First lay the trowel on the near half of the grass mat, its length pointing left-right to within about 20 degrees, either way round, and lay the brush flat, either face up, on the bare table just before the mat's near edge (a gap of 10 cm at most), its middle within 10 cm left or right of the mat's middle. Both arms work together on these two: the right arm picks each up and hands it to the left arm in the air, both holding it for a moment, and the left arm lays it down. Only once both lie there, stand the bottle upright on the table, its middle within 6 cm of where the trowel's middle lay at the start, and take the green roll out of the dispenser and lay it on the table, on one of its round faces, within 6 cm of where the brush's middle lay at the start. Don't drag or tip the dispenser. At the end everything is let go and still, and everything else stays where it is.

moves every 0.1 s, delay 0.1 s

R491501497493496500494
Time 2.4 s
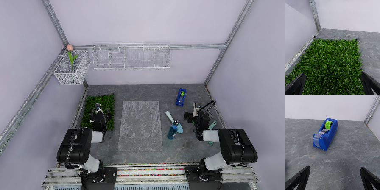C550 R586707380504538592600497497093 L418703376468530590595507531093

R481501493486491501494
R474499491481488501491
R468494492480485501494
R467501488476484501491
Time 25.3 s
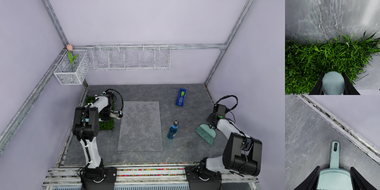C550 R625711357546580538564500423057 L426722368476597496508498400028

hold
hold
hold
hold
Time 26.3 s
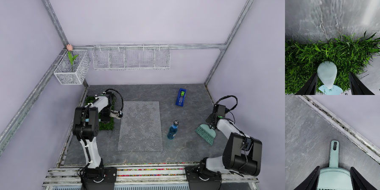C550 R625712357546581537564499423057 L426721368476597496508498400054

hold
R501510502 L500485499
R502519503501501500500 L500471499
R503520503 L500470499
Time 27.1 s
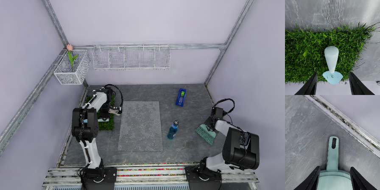C550 R625721356545582535564497423057 L427710370476597497508499400054

R504504506504501499500 L500482493
R504504507504501499500 L500490493
R504505508503501499500 L500495495
R504507507 L500496497
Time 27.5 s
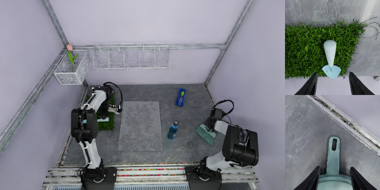C550 R626724357546582535563498423057 L426706369476597496508498400054

R503504505 L500496498
R503502505503501499500 L500496499
R504503505503501499500 L500496499
R504506505 L500497499
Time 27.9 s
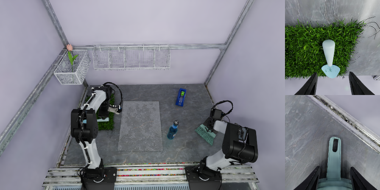C550 R626726357546582535563498423057 L426705368476597495508497400054

R504506504
R503503504
R502500503
R502500502
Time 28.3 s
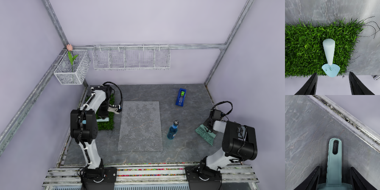C550 R627728358546581536563499422057 L426704368476597496508498400054

R502500502
R501500502
hold
hold
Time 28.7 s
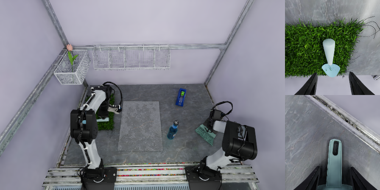C550 R627728358546581536563499422057 L426704368476597496508498400054

hold
R500500500500500500460
R500500500500500500460
R500500500500500500463
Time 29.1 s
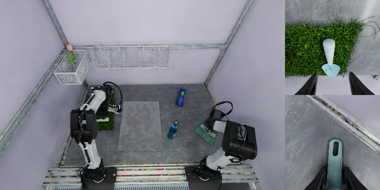C550 R627728358546581537563499422031 L426705368476597496508498400054

R500500500500500500477
R500500500500500500477
R500500500500500500477
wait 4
R499485500499500504490 L511497500502501496500
R497470500499500507490 L521493499504501492500
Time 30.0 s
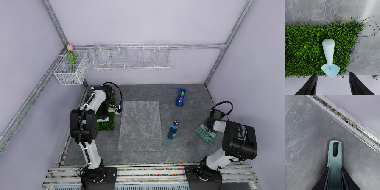C550 R627728358546581536563499422025 L426705368476597496508498400054

R496464500498500508490 L524491499505501490500
R486456504500499511490 L529489500506502488506
R476458503499499514490 L531490501507502487506
R468460500497499517490 L533491501506502486500
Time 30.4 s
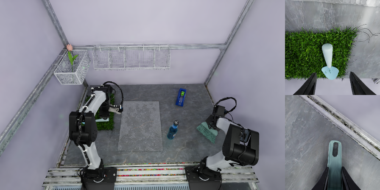C550 R627719359541584535563501422025 L431702367483598499506501400058

R473470498497500514490 L526494502505501489500
R467471497497499515490 L526493503505501489500
R463471496496500516490 L528492502506501488500
R458464498497500518490 L532490501506501487500
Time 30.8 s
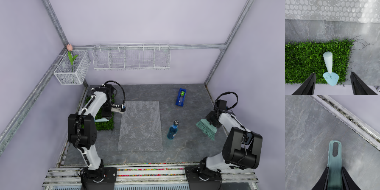C550 R620711359530590531562506422025 L438701366492600503504504400059

R467468500500500514490 L526491502506500489500
R466468497499500515490 L527491503506500488506
R463468495497500516490 L528492503505501487506
R457461499498500517490 L532490502506501486500
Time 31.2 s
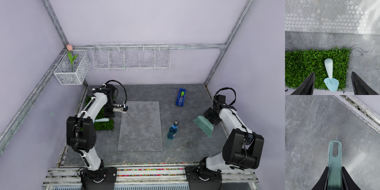C550 R611704360518594528561512422025 L444698365501600507504507400063

R466468499499500514490 L527491503505501488500
R464473495497501515490 L529490503506501488500
R462474492495501517490 L531489503506501486500
R458469496495500518490 L534489502506502485500
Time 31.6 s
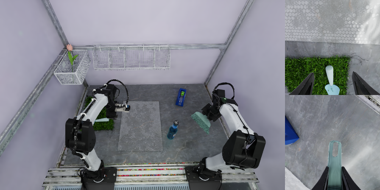C550 R602695361507596528559518422025 L450696365510599511503511401065

R455468497495500522490 L539486502507502483506
R453470494493500524490 L543484502508502481506
R462478492493500520490 L536486503507502484500
R460479491493500521490 L538484504508502483500
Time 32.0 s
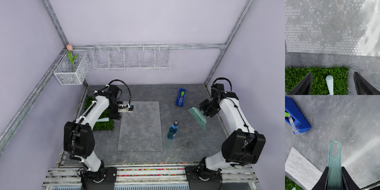C550 R592687363491596525556526421024 L459694363522596515502515401070

R457478491493500524490 L541483505508502482500
R451474493493499527490 L547482503509503479506
R448472494493499528490 L551479503510503478506
R446473494492499529490 L551477503510503477506
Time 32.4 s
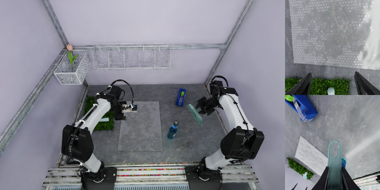C550 R582682363473594521550532420024 L469691362535592520501520402074

R445474492492499530490 L552475505510503476500
R444475492492500530490 L551475505510503476505
R444474492492500530490 L552474505511503476500
R443475494492500531490 L552473505511503476505
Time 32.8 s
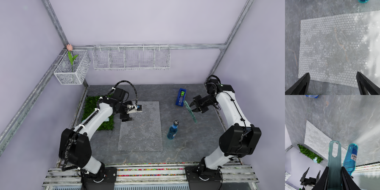C550 R568678363451586515542539418024 L482688361551583524503527404080

R443476495492500531490 L552470505511504475500
R444478496493500531490 L552468506511504475505
R444481495492499531490 L551467506512504475500
R447484495492499530490 L549467505512504476505
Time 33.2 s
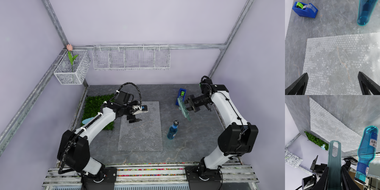C550 R554675362431572510532543416024 L495685360565570528505533406086

R453483496494500528490 L544468505511503477500
R460483497495500525490 L538468505510503479500
R472481498498500519490 L528471506509502484500
R476477497500499517490 L524473505508502486500
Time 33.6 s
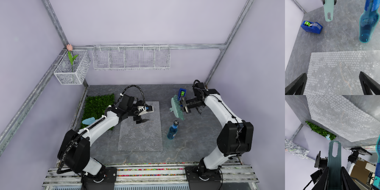C550 R541676362418557506523542412024 L505681360576558531509538408089

R478478496500499515490 L522476504507502487500
R478480493499498514490 L522480502506503488500
R480479492500498513490 L520481501506503489500
R482478492501498513490 L519482502505503490500
